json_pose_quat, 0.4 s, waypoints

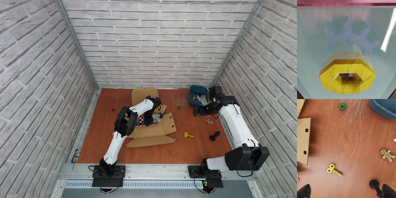R 311 -290 231, 35 8 -93, 22 -97 0, 94. L 352 70 32, -2 17 -98, -99 -11 0, 68. Camera -124 64 901, 63 -1 -78, 0 -100 1
{"right": {"position": [0.311, -0.290, 0.231], "rotation": [0.022, -0.977, -0.111, -0.183], "gripper": 0.094}, "left": {"position": [0.352, 0.070, 0.032], "rotation": [0.059, -0.743, 0.663, 0.064], "gripper": 0.068}}

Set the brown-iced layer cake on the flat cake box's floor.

{"right": {"rotation": [0.022, -0.977, -0.110, -0.183]}, "left": {"rotation": [0.061, -0.741, 0.666, 0.065], "gripper": 0.085}}
